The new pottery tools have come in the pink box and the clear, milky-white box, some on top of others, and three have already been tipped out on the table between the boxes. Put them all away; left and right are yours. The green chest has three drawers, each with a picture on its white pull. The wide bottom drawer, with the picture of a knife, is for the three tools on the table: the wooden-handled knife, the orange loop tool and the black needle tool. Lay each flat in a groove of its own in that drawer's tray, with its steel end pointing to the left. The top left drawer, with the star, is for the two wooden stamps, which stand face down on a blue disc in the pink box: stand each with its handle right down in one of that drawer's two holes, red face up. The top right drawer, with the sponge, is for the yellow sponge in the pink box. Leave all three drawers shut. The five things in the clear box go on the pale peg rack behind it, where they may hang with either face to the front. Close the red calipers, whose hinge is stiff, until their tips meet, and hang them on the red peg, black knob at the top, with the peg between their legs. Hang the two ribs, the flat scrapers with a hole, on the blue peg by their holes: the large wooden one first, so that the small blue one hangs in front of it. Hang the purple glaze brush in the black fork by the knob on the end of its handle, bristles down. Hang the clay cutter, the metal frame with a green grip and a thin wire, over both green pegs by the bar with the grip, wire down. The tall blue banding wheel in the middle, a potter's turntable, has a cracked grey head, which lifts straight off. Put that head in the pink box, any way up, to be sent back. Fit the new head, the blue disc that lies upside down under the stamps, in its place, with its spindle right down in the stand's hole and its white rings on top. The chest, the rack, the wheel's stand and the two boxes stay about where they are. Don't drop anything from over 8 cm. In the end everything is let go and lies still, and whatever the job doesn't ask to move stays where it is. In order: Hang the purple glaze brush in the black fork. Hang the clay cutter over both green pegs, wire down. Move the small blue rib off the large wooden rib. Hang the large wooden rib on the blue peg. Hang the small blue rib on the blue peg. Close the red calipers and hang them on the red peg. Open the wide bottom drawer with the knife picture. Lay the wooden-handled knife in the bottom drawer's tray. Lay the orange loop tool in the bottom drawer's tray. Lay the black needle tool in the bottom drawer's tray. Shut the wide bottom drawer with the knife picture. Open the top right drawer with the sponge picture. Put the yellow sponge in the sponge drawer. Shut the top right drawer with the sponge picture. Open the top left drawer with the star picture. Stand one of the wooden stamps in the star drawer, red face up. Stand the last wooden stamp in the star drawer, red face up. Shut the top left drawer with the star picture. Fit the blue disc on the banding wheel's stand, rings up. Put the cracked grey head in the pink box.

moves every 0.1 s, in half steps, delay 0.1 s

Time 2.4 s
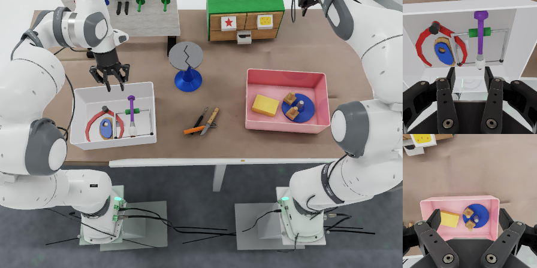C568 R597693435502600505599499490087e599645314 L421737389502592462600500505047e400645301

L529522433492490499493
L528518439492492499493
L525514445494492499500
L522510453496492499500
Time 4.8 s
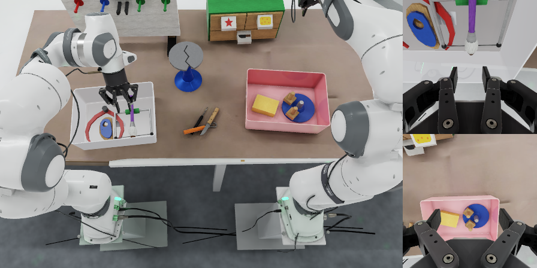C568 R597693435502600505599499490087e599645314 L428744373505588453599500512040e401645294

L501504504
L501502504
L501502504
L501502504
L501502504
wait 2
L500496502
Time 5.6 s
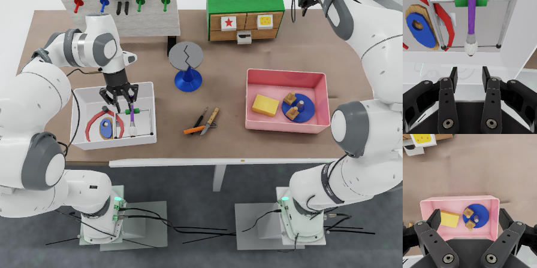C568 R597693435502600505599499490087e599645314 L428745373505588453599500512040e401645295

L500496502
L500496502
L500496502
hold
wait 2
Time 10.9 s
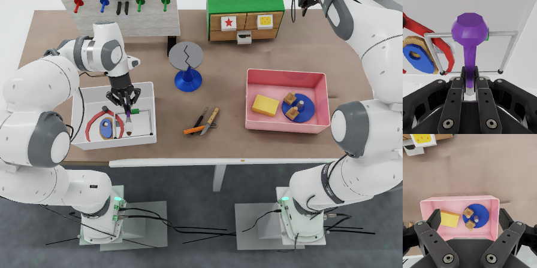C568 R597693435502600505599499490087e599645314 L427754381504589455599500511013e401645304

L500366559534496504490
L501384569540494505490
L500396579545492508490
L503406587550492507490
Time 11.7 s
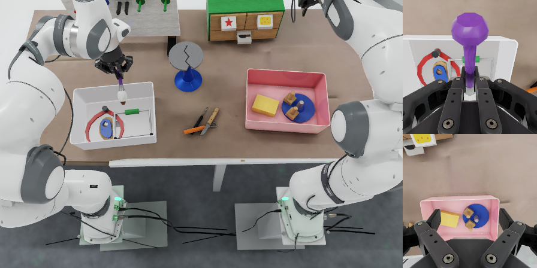C568 R597693435502600505599499490087e599645314 L425729402499600497599502511013e401645288

L502472577540490503490
L504478563532490502490
L504484565534490502490
L502486575538492503490
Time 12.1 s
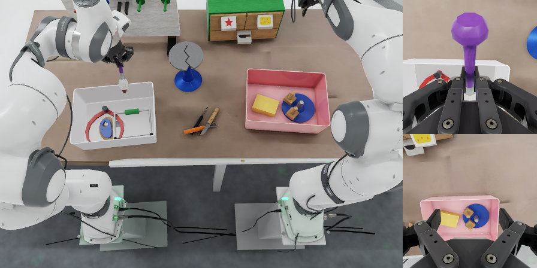C568 R597693435502600505599499490087e599645314 L425726413496599515599502512013e402645287

L502486565534492502490
L503494569536492503490
L502498579538490503490
L503498571534490500490
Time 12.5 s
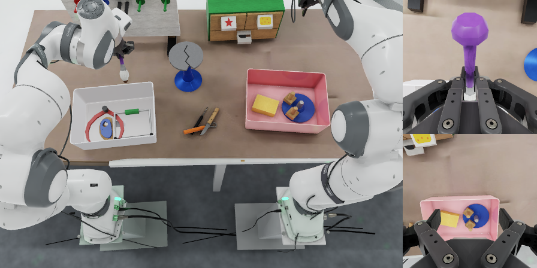C568 R597693435502600505599499490087e599645314 L424726423493594533599503513013e403646287

L504504579534490500490
L504506591536492499490
L507506586533492498490
L508510590533492496490
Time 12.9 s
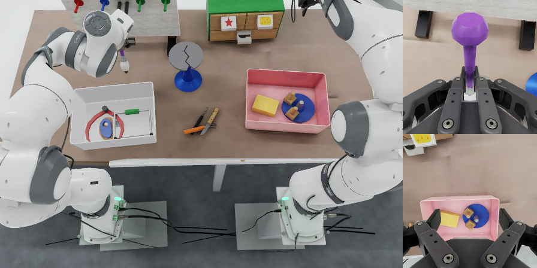C568 R597693435502600505599499490087e599645314 L423727433489586550599504514013e405645289

L506508590531492496490
L507506588531492496490
L505502567521492493490
L506500563519492492490
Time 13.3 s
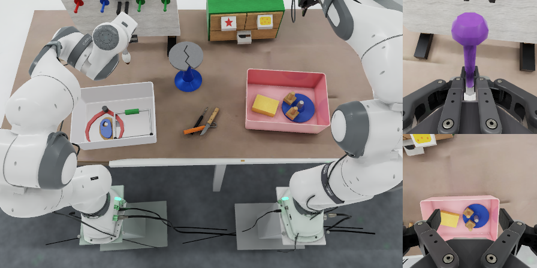C568 R597693435502600505599499490087e599645314 L423729443487576563599505515013e407645296

L506492561517492492490
L506486563519492492490
L506484561517492492490
L504482559515494490490
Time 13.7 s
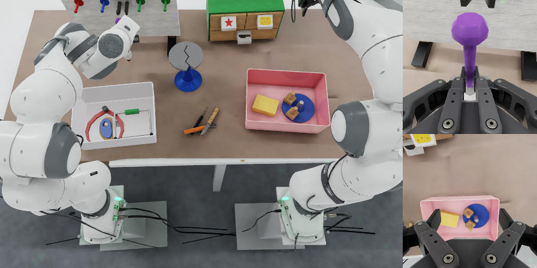C568 R597693435502600505599499490087e599645314 L423732448485571569599506515013e408645300

L505482557513494490490
L505480557513494490490
L505480557513492490490
L505478555511492489490
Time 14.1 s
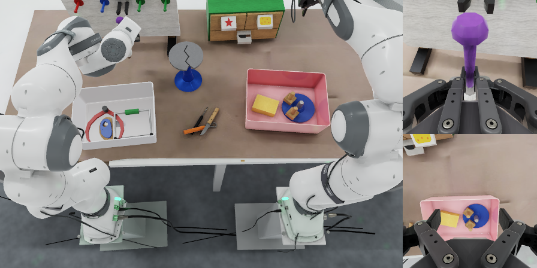C568 R597693435502600505599499490087e599645314 L423732451485567573599506515013e408646304

L504476549510492487490
L502476545508492489490
L501476540508492489490
L501474536506494489490
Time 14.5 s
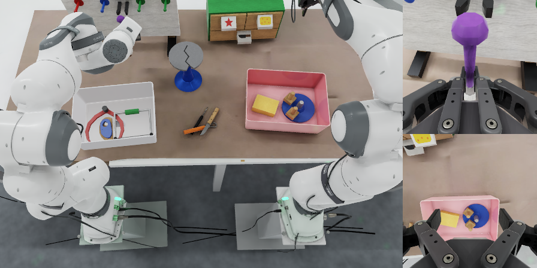C568 R597693435502600505599499490087e599645314 L423733453485565574599505516013e407646307

L502474534506494489490
L502474534506494489490
L500478530505494491490
L501488522503496492490
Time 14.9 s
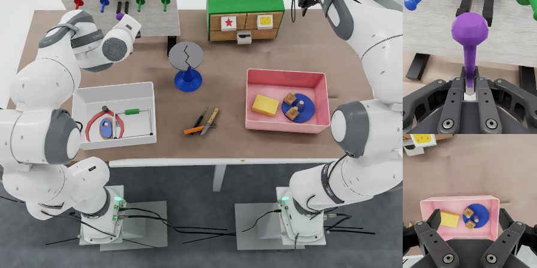C568 R597693435502600505599499490087e599645314 L424730456486564576598501517013e406646308

L498496514
L499500506
hold
L497498496
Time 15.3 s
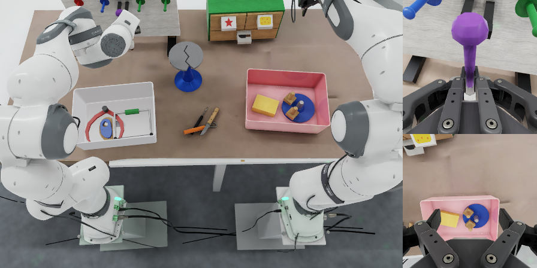C568 R597693435502600505599499490087e599645314 L424730458487564576598499518013e404646310

L497498494
L497496494
L497496494
L497496494
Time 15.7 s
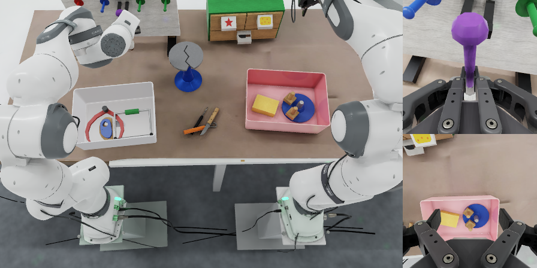C568 R597693435502600505599499490087e599645314 L424730458487564576598499518013e404646311

L499496494
L499496494
L499496494
L499496494
L499498494
L499500494
L499502494
L499504496
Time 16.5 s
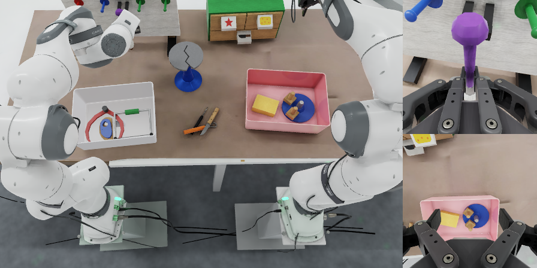C568 R597693435502600505599499490087e599645314 L424729458486563576598500518013e405646310

L498504498
hold
hold
hold
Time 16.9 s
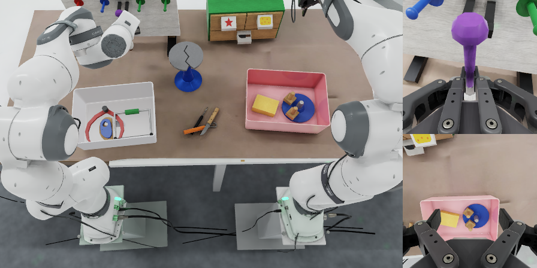C568 R597693435502600505599499490087e599645314 L423730457486564576598500518013e405646309

hold
L503502508
L504504517
L504504517
L507504525
L508504533
L510504534
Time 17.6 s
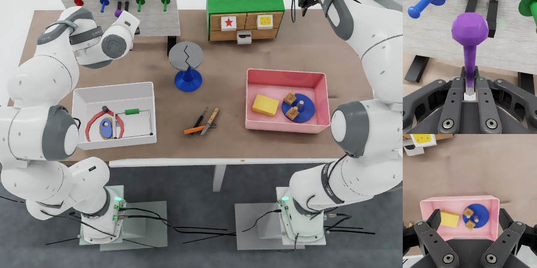C568 R597693435502600505599499490087e599645314 L422730457484563576598501520013e405646310

L511506540
L514508544
L515510542
L514510544
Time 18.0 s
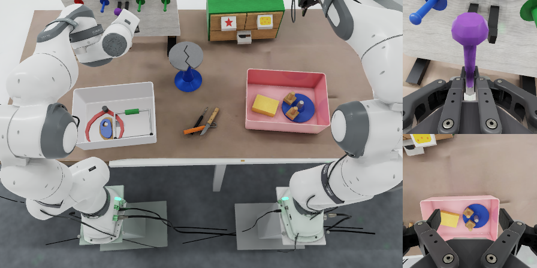C568 R597693435502600505599499490087e599645314 L422729459484563576598501520013e404646311

L514512546
L515510542
L514510544
L516510546
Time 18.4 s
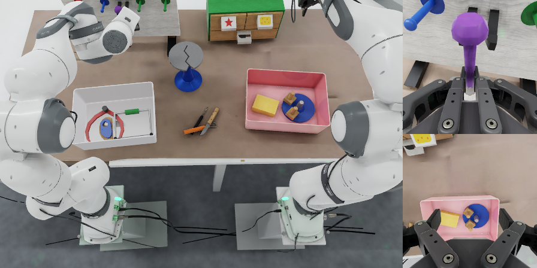C568 R597693435502600505599499490087e599645314 L422730462484563576598501520013e402647314

L515510542
L515512542
L514514544
L513520542
